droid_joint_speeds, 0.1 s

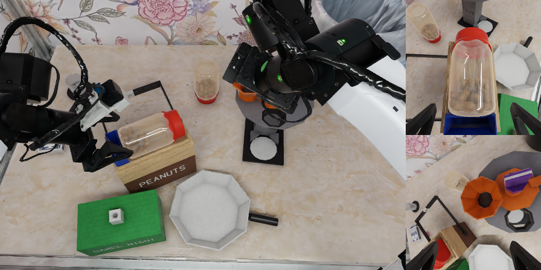R joints 35 101 112 -67 11 55, 370 -82 284, 56 16 -81, -28 -88 -38, 88. L joints -3 78 72 -60 38 53, 288 184 222, 29 -63 -72, -90 -43 1, 92. Camera 3 -1 710, 51 3 -86, 3 -100 -2

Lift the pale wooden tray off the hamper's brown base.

[-0.30, -0.16, -0.22, 0.13, -0.87, -0.19, 0.07, 0.01, 0.01, 0.01, -0.01, 0.01, 0.02, 0.03]
